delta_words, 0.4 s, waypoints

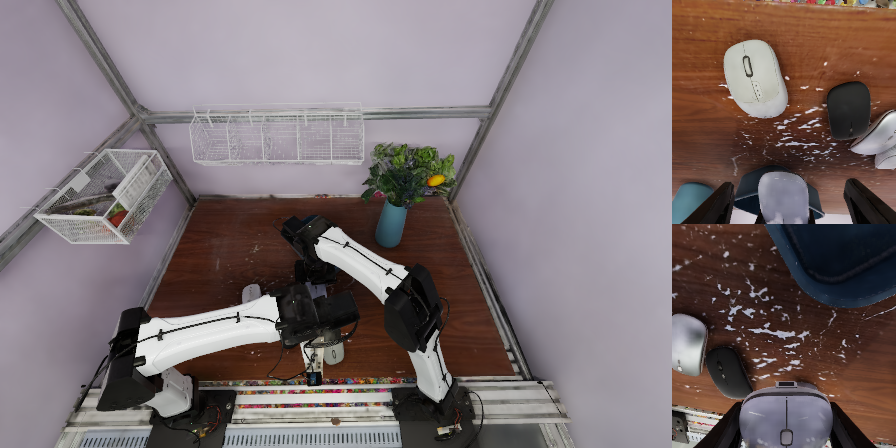R -62 674 323, -8 100 -2, 98 8 17, 55. L -55 655 198, 1 97 26, -100 3 -7, 79. Camera 798, 0 78 63, 100 0 0

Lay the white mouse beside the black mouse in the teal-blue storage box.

R left 17 up 7 away 80 tipaway 11 ccw 26 tipright 7 close 19 L left 62 down 29 near 3 tipnear 4 ccw 8 tipleft 2 open 1
